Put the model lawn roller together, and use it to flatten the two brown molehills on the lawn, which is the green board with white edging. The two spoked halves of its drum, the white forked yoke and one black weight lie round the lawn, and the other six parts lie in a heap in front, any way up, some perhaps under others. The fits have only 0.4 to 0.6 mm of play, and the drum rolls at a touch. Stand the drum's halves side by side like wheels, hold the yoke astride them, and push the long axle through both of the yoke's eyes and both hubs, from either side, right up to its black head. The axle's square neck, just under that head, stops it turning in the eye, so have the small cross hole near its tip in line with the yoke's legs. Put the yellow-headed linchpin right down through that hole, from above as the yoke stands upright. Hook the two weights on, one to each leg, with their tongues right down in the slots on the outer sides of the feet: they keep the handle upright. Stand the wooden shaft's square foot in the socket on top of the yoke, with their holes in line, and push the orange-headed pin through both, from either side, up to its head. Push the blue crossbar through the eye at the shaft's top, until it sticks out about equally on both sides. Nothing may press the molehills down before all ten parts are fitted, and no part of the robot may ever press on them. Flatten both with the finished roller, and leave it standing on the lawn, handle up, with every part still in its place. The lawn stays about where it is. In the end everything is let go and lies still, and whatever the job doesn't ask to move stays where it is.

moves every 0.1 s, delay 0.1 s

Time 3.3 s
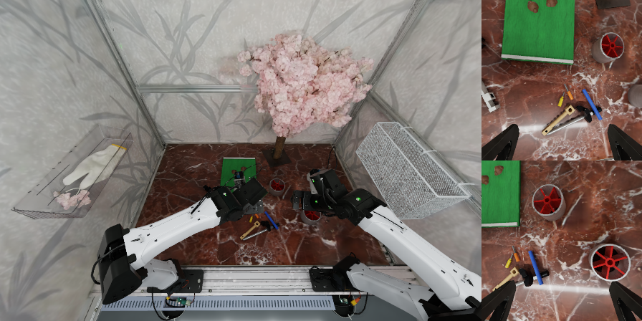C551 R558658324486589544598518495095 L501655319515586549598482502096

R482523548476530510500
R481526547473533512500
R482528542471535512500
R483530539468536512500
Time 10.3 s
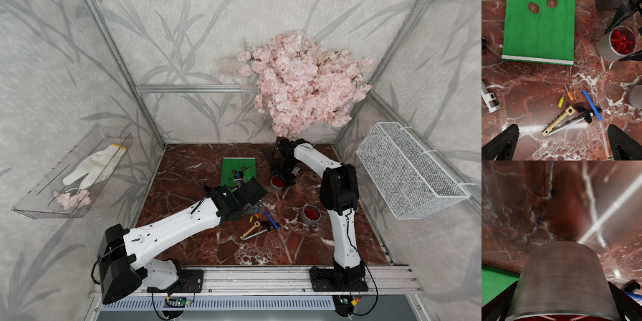C551 R544685358477596486551499414080 L501655319515586549598482502096

hold
R500501502
hold
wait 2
R500502500
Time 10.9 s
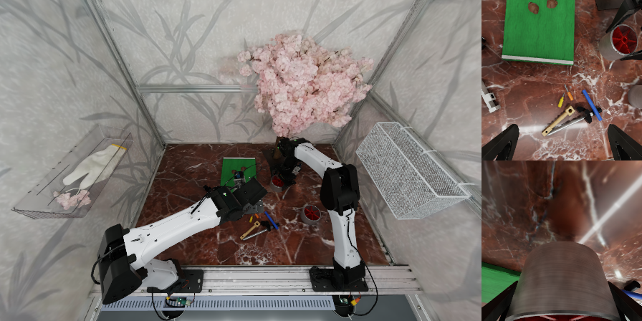C551 R544685359477596487550500414080 L501655319515586549598482502096

R500502500
hold
R500502500
R494493501502497501490
R489483501504495501490
R480480504517482504490
R473481504528471507490
R465485504538460509490
R459486512545454511490
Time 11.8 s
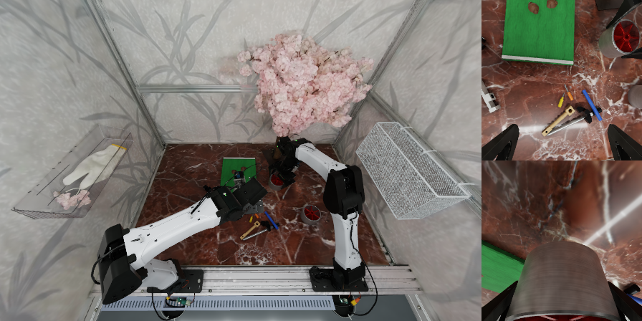C551 R539681357474596497565516425080 L501655319515586549598482502096

R453489523550452513490
R450491528552451514490
R444489529553449515490
R439484529555448516490
